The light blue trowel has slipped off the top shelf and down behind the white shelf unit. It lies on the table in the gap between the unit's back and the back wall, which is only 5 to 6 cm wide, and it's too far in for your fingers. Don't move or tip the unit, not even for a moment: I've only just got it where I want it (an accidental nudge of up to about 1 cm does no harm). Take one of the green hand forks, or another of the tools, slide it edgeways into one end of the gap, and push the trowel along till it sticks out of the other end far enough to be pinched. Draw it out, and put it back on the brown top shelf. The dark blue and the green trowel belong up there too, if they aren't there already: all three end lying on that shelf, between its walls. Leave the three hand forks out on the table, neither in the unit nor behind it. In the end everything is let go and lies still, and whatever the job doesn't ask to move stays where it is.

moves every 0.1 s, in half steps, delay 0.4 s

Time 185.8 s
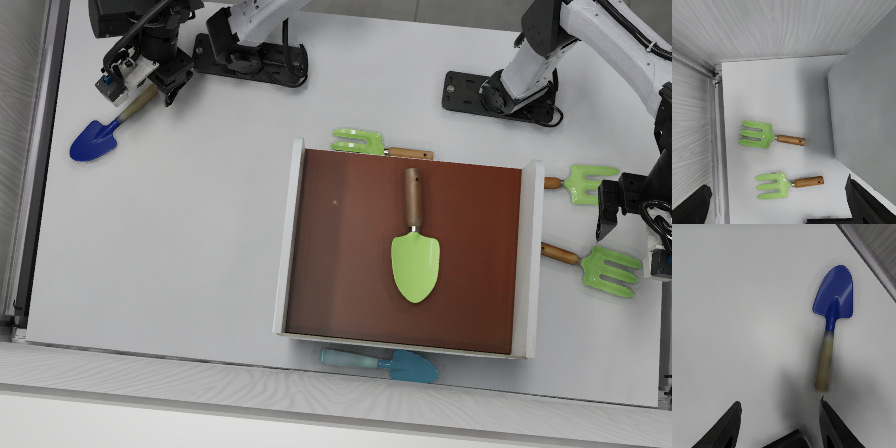C582 R426808350474587458423508563055 L601764285492588453401500515092

R491512506
R501508502
R499506502
R499506502
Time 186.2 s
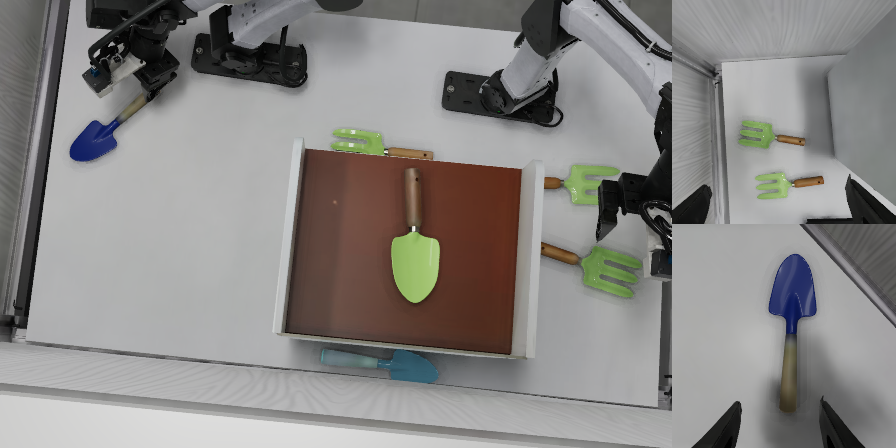C582 R414820356462584462430501571055 L601764285492588453401500515092

R501506502
R501504502
hold
hold
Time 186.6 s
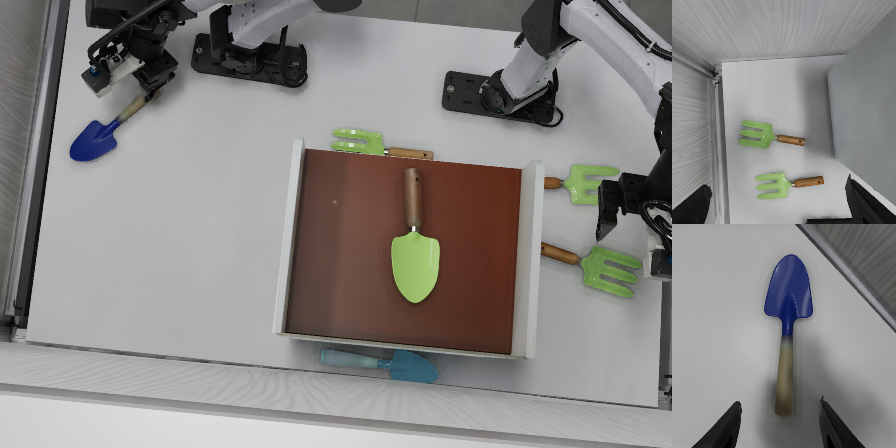C582 R414821357462584462430500571055 L601764285492588453401500515092

hold
hold
R504526499500504494500
R510552497503508487500
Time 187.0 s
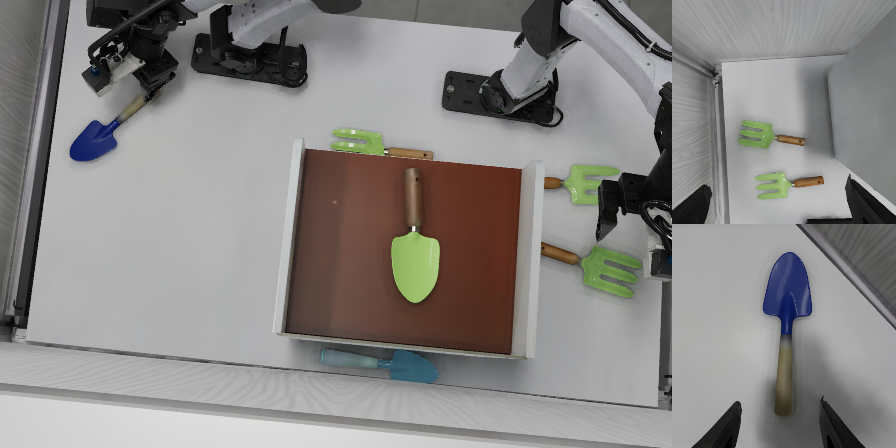C582 R414821357462584462430501572055 L601764285492588453401500515092

R504568493505508486500
R495566489504508491500
R488560487503506495500
R492560486503504495500
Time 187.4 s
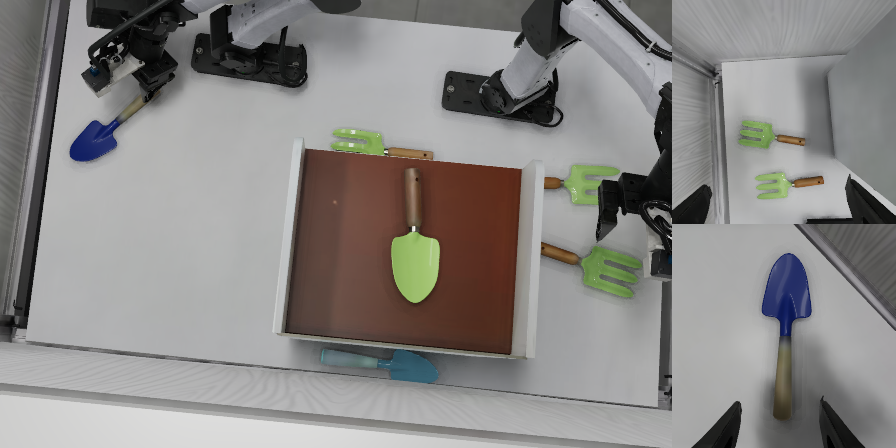C582 R413823357462584462431501572055 L601764285492588453401500515092

R484542486501502502500
R475528486500502506500
R483514492
R497508497
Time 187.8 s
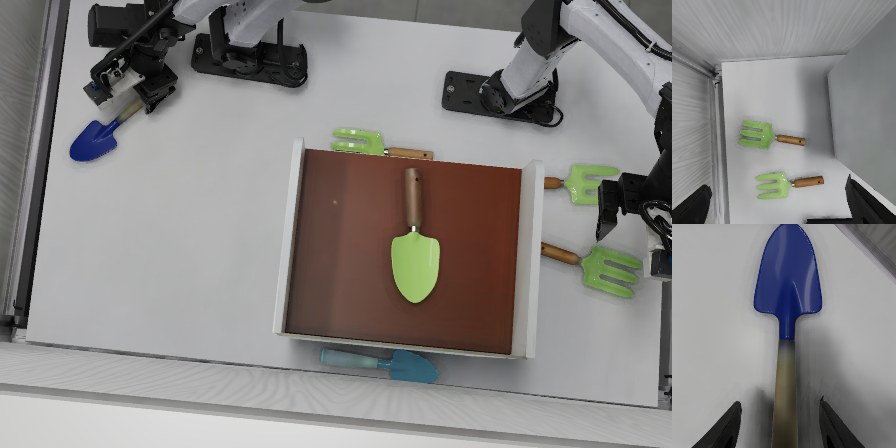C582 R412833355464585463432503573055 L601764285492588453401500515092

R504506499
hold
hold
hold
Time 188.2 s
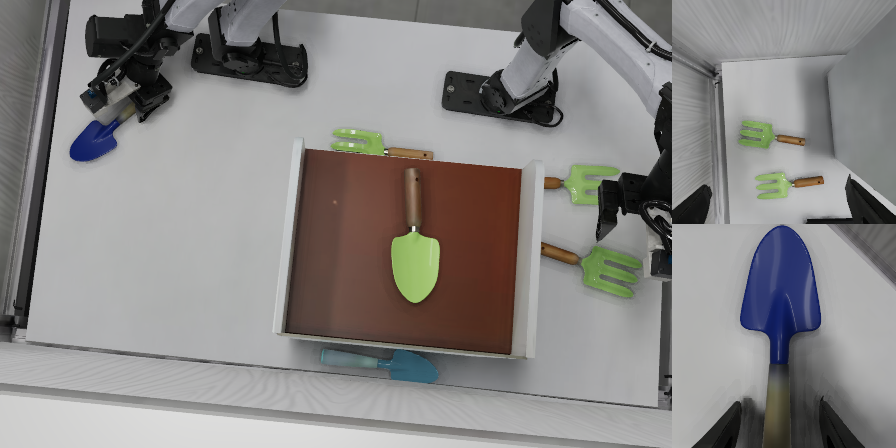C582 R407838353460583462432501573055 L601764285492588453401500515092

hold
hold
hold
hold
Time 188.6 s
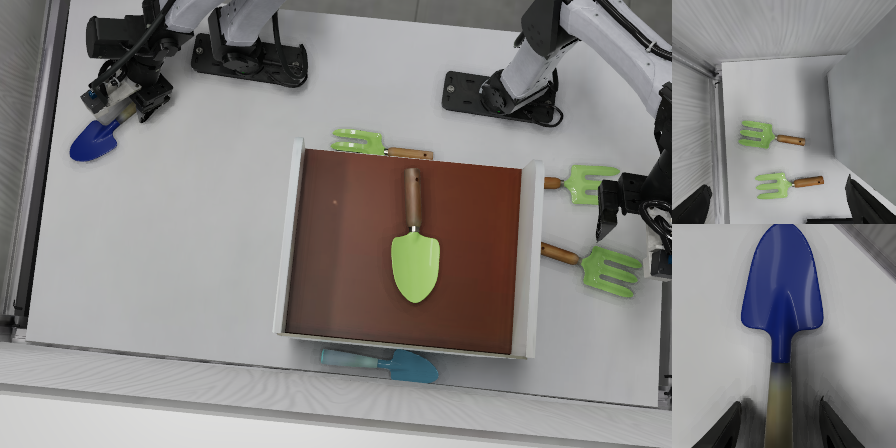C582 R408839353461584462432501573055 L601764285492588453401500515092

hold
R499498498500498500460
R499498498500498500460
R499498498500498500465
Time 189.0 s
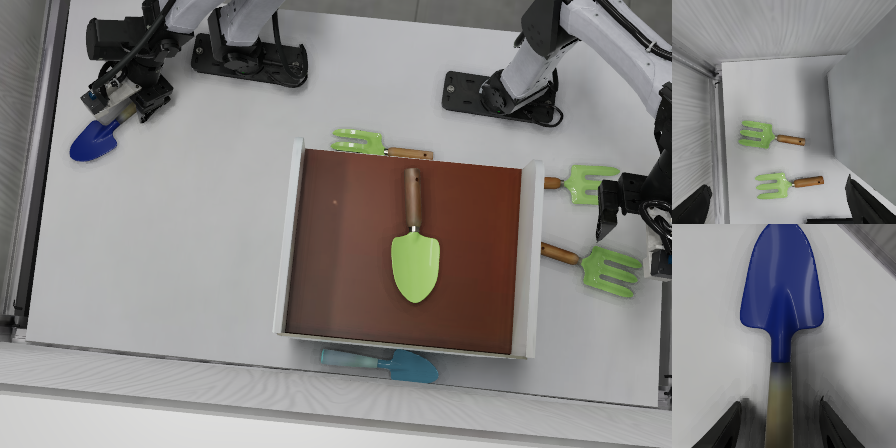C582 R408839353461584463433501574055 L601764285492588453401500515092

R499498498500498500481
R499498498500498500482
R499498498500498500482
hold
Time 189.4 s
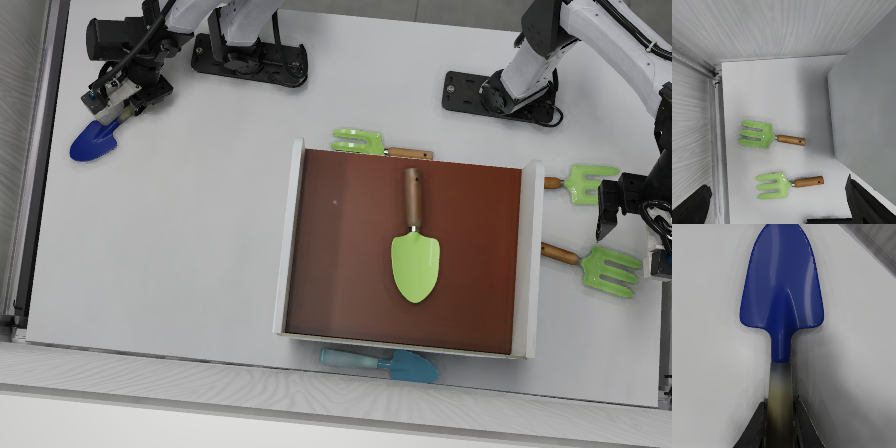C582 R408839353461584463433501574019 L601764285492588453401500515092

R489468497498498507490
R480438495497500511490
R485402490497498511490
R488378485495496514490
R516362469494492508490
R544356457490490503490
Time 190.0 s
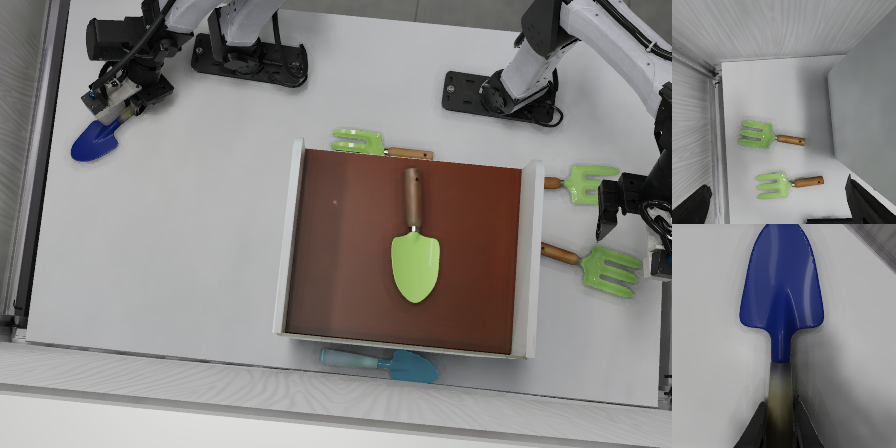C582 R409838353462585463433502574019 L601764285492588453401500515092

R561350448488488503490
R566350447484488502490
R573354449482486501490
R576356452481486499490
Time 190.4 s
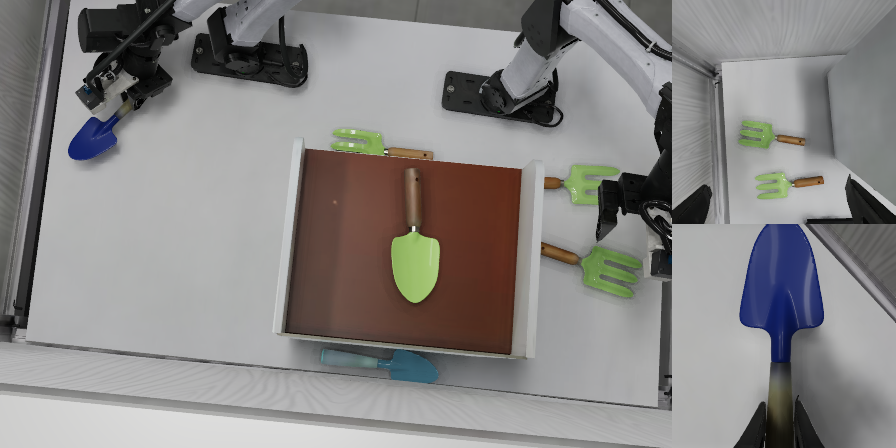C582 R413822350466585461428503570019 L601764285492588453401500515092

R581358453479484498490
R581360455478482494490
R586360458477480490490
R588362459476478488490
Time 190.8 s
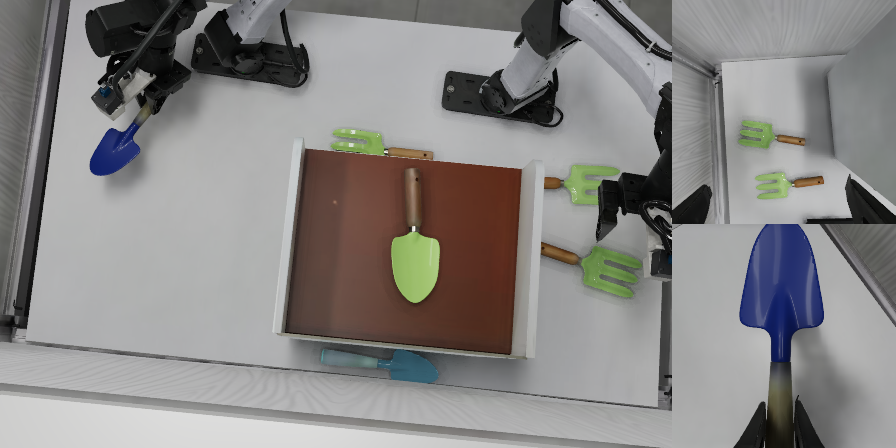C582 R425802342473584453420508560019 L601764285492588453401500515092

R594368466479476483490
R597372474481476482490
R595374476480476481490
R591376477480478481490
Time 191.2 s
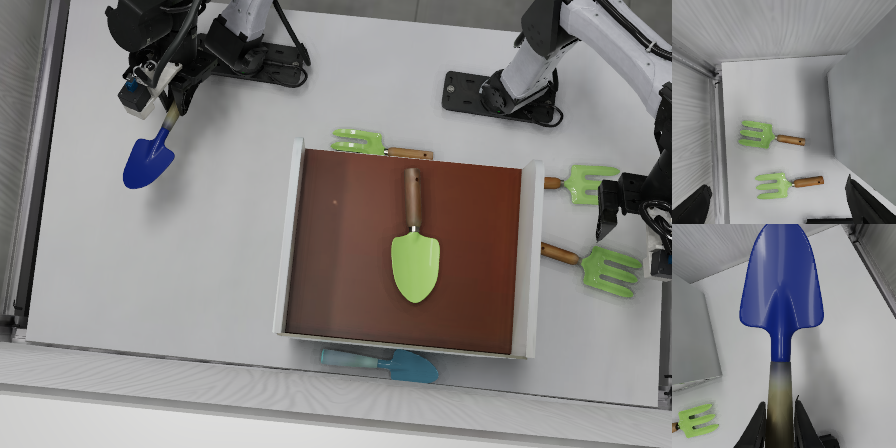C582 R444776333487578439409516539019 L601764285492588453401500515092

R590380473482480480490
R591380467482480480490
R596390455485484481490
R599398446487486483490
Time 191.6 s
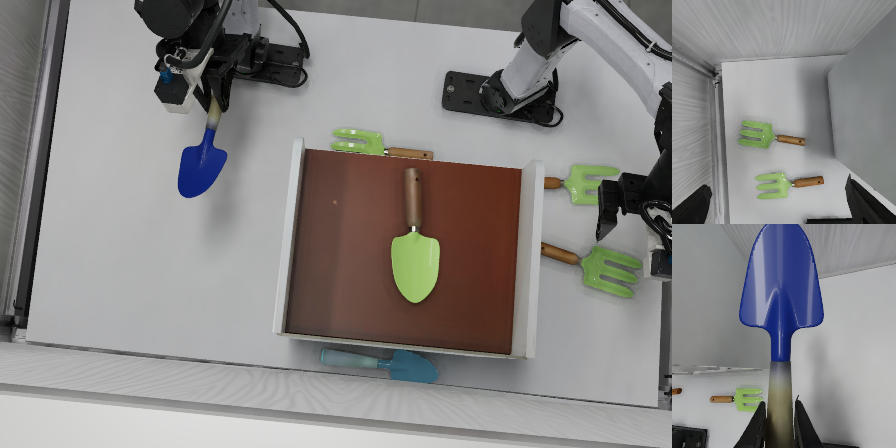C582 R462754328510572431405527514019 L601764285492588453401500515092

R605432428495494491490
R605462413502502499490
R589518401511514516490
R571554394514524529490
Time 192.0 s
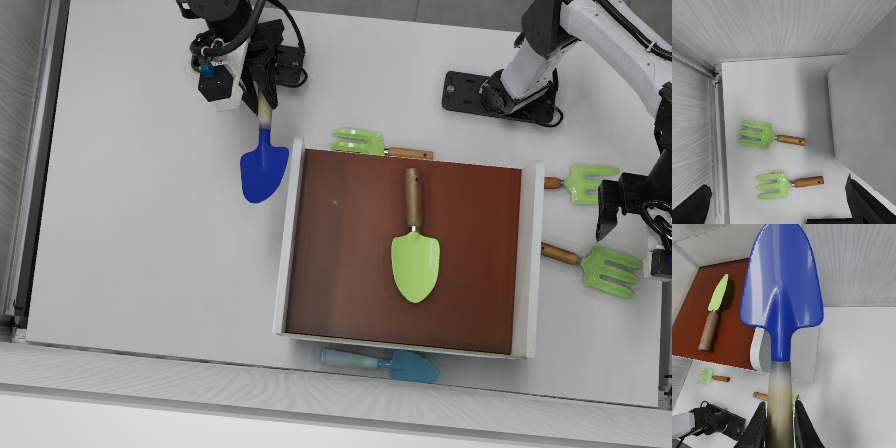C582 R482734322532563429407536490019 L601764285492588453401500515092

R534570410512532538490
R509570419507536540490
R484554442501534535490
R472536460498530530490
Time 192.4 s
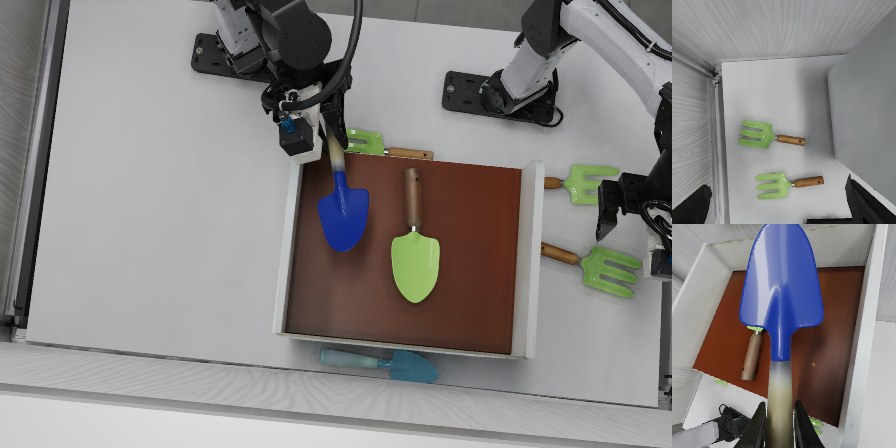C582 R503733307534568435407533485019 L601764285492588453401500515092

R471510479495522518490
R478496487492516508490
R483490492493512504490
R484490494494508502490
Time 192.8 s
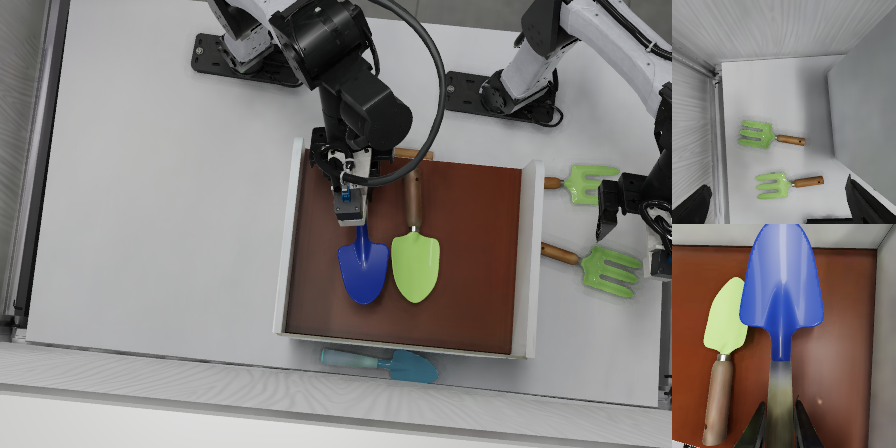C582 R509748295511579440401512498019 L601764285492588453401500515092

R486490495494508502490
R488490495494506502490
R489490497494506502490
R491492498
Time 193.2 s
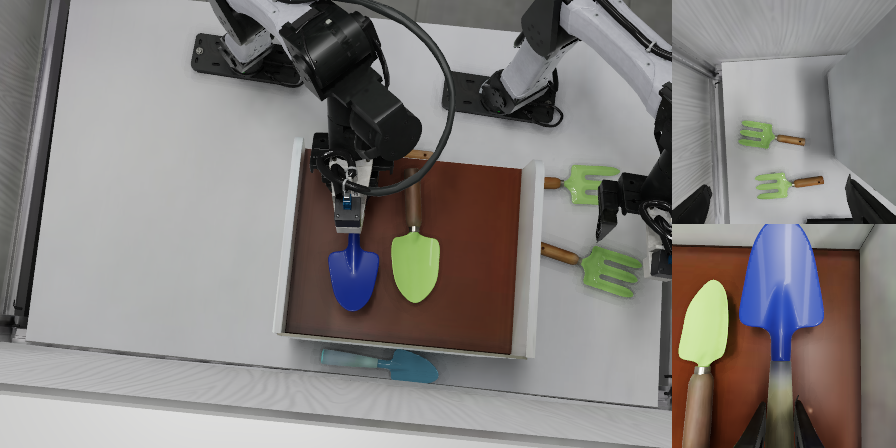C582 R507750293504579439400507503019 L601764285492588453401500515092

R496494499
R498494501
R499496502
R501496502
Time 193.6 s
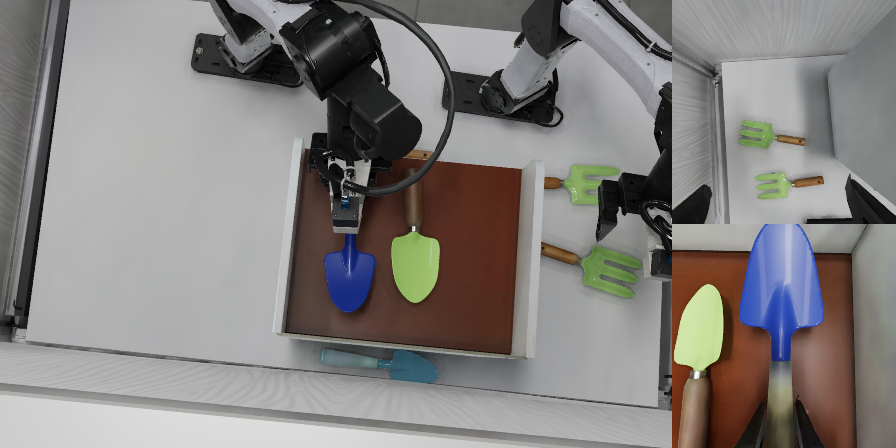C582 R506749293501579438400506505019 L601764285492588453401500515092

R501496502
R499496502
hold
R499496502
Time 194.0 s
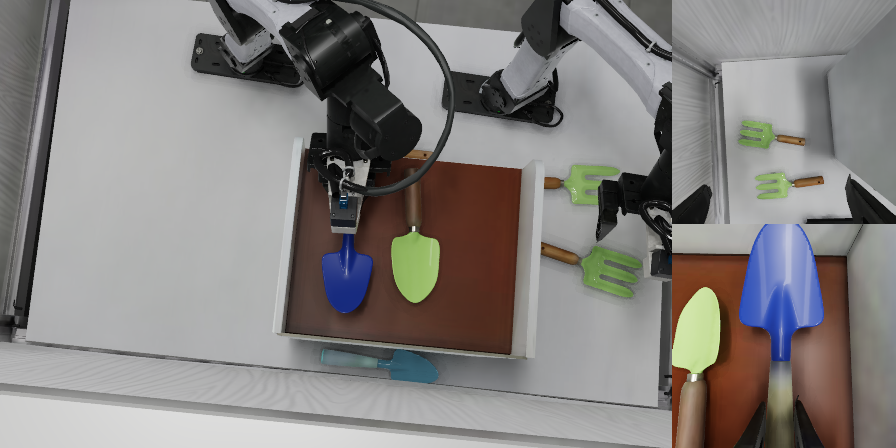C582 R506749292500578438400505506019 L601764285492588453401500515092

hold
hold
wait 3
R499516498506500500490
R499532496511502503490
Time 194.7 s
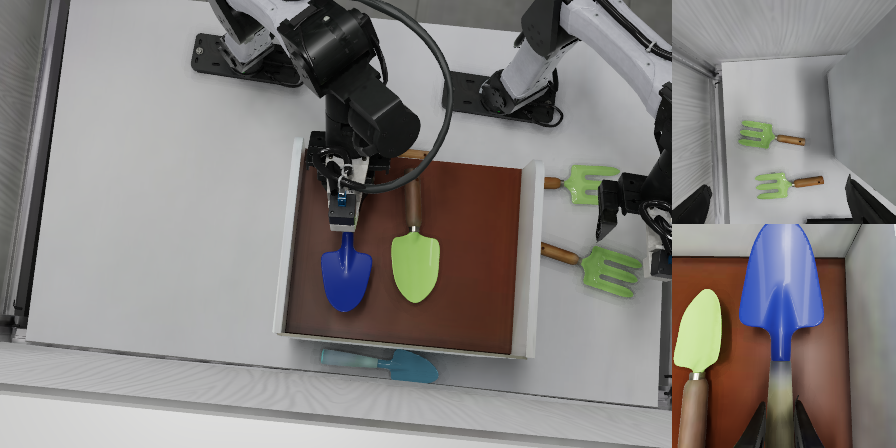C582 R506748293501578437400506506019 L601764285492588453401500515092

R498544494514504507490
R500550494516504506490
R500546492514506507490
R500544492514506505490
R499534490511504503524
R499530490509504504524
R499524490507504504519
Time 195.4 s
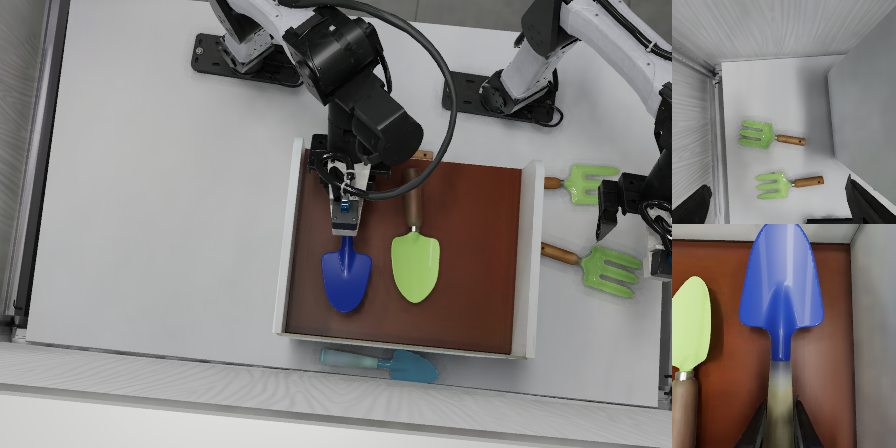C582 R506752293499580441400503506019 L601764285492588453401500515092

R499526490507504504500
R499526490507504504500
R499526490507504504500
R499522490507502502500
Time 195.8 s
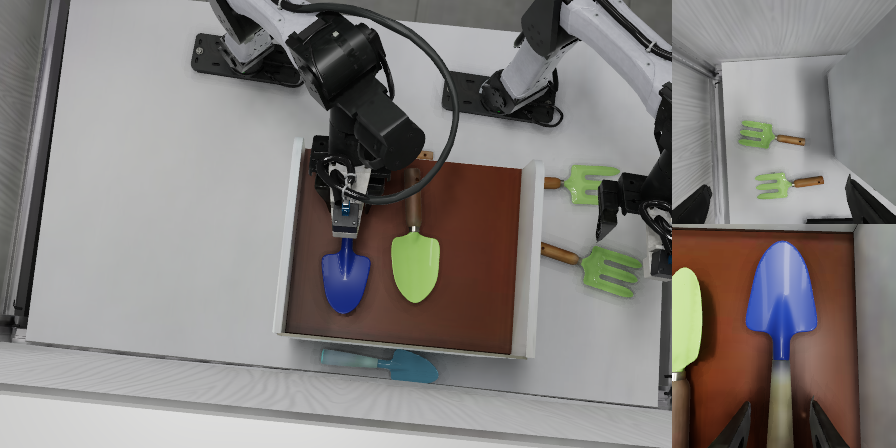C582 R506754293498581442400502507041 L601764285492588453401500515092

R498516492505502503500
R499508496
hold
hold
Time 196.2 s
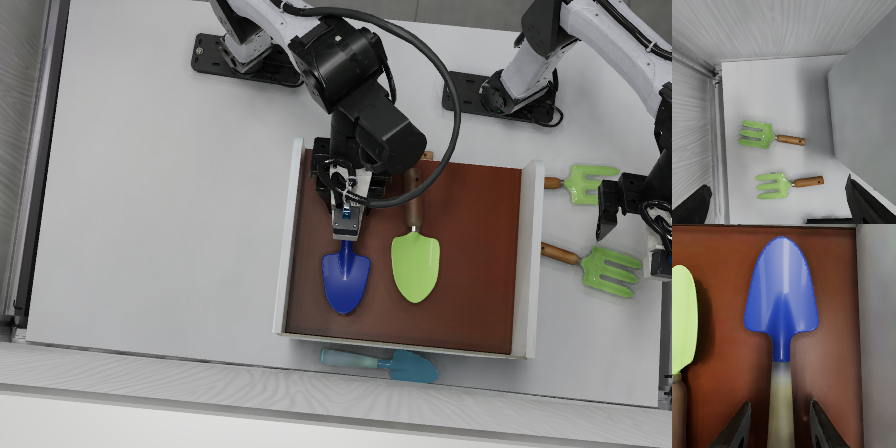C582 R506756293497582443400501508041 L601764285492588453401500515092

hold
R498468509491496498500
R496434518481490497500
R507406533475478486506
R514390550475468478506
R533404570487442468506
R554424583500420463500
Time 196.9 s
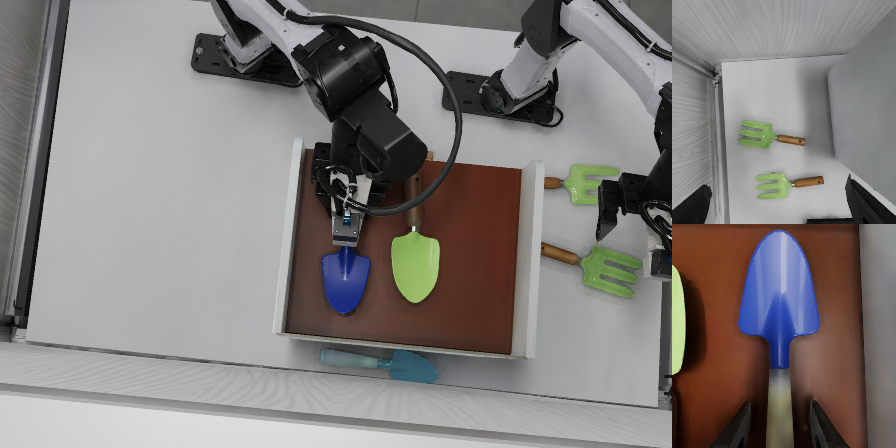C582 R506757292496583444400501509041 L601764285492588453401500515092

R573454594511402464505
R584474597515392465500
R590492610516384467505
R589504621516380469500
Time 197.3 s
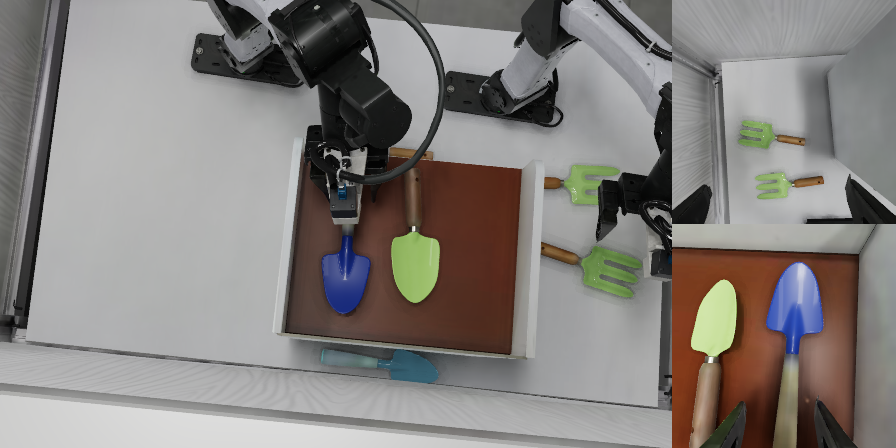C582 R508746297513579440401512494049 L601764285492588453401500515092

R587518630514378469500
R584528635512378470500
R579552638512382474500
R577568639512384476500
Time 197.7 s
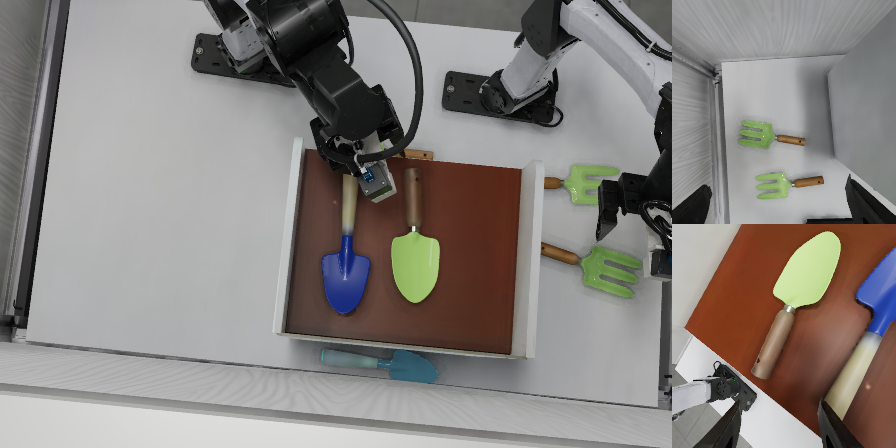C582 R518746309549580465417531454054 L601764285492588453401500515092

R568590627504396499500
R557602605492410517500
R543624573480438547500
R527638545469460569500
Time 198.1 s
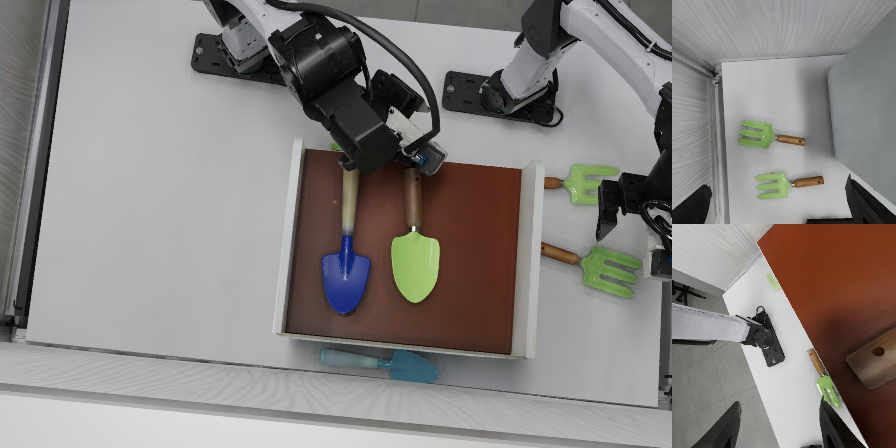C582 R529757326563577509454547425055 L601764285492588453401500515092

R514642507451482578500
R507642479439496581500
R505644451437500575500
R507644434442498570500
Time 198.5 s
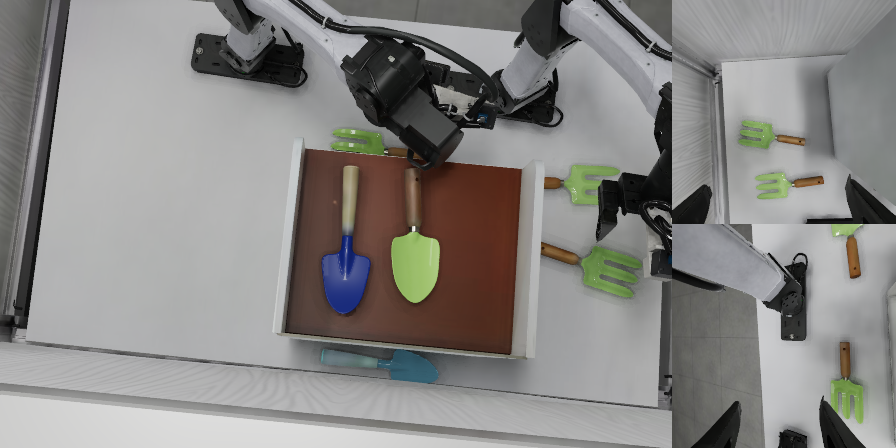C582 R539775342542584534484544411055 L601764285492588453401500515092

R503632433462490558500
R501616442478486549500
R500574461490486534500
R500542477496486524500
